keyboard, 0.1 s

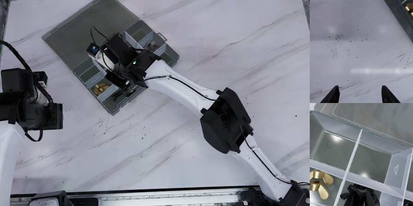R -133 848 406, -42 84 36, 50 -12 86, 14. L -294 773 225, -1 97 25, 100 0 5, 59. Camera 901, 0 94 33, 100 0 0

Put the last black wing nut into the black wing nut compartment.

R> r1 z15
